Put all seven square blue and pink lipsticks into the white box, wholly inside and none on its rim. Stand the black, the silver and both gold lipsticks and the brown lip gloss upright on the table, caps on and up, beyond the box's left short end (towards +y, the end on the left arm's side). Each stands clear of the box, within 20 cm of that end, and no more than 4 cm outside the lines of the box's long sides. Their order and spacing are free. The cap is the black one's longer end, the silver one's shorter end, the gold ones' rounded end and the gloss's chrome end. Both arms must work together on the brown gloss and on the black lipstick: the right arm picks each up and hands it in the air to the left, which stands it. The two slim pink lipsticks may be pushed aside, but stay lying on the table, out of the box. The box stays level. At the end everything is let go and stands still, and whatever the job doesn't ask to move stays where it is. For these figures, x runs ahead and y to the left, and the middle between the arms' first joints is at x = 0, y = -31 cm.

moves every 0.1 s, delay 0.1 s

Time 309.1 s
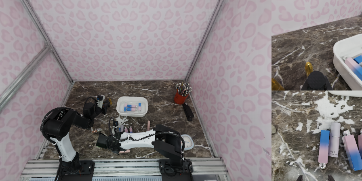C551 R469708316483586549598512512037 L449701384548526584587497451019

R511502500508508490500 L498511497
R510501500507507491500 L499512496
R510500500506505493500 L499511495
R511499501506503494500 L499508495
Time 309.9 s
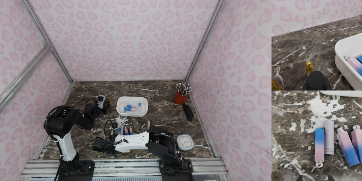C551 R469709315493584553600505505037 L450703385547524585588498452019

R506499501504501497500 L498507496
R504499501502500497500 L499504498
R502499501
hold
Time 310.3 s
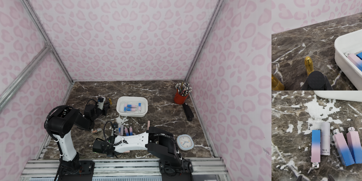C551 R471708316496583556600502505037 L449705384547526584587499451019

hold
hold
hold
R499506507 L500505499
R499511513 L499510499
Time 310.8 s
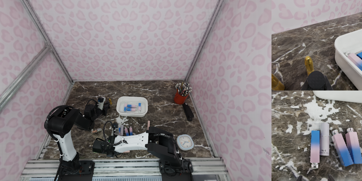C551 R471708316496582557600501505037 L449705384547525585587499452019

R499517515 L499511499
R499519514 L500508500
R501519510 L501502501
R501518506
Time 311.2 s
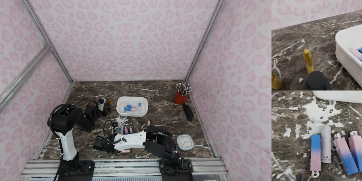C551 R470712319497582557600501504037 L449709383547526584587499452019

R501516504
R501515503
R502514503
R503515502
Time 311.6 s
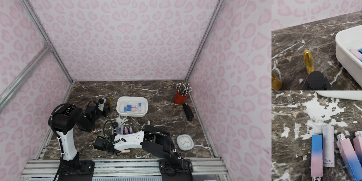C551 R470715320496582557600501505037 L449709383547526584587499452019

R503515502
R504514502
R504511502
R504508502
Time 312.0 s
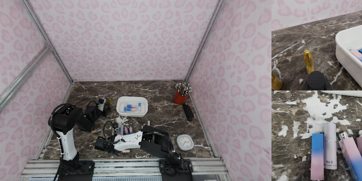C551 R470718320496582557600501505037 L449709383547526585587499452019

R503506501
R504506501
R503505501
R501503500
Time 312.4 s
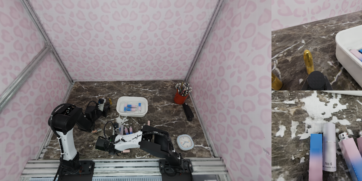C551 R471719321496582557600501505037 L449709383547526585587499452019

R499502499
R500502498
R500502498
R500501498
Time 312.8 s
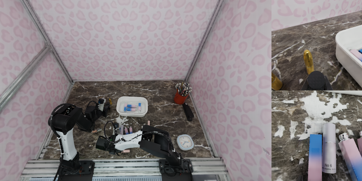C551 R471719321496582557600501506037 L449709383547526585587499452019

hold
hold
hold
R500500500501501500462 L500500500501500500530
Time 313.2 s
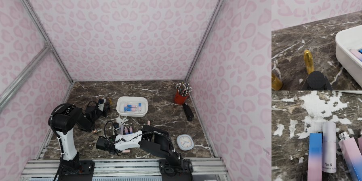C551 R471719321496583556600501506037 L449709383547526585587499452019

R500500500501501500462 L500500500501500500530
R500499500501501500482 L500500500500500500524
R500499501500501500482
R500499501501501501482 L500498500
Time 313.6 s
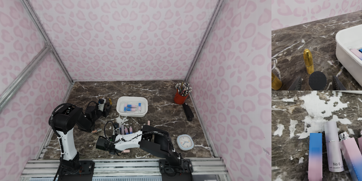C551 R471719321496583556600501506018 L449709383547526584587499452047

hold
R500489501 L497493495
R501480502 L494487491
R502466507501495500490 L491481484
R501453512501490501490 L489476479
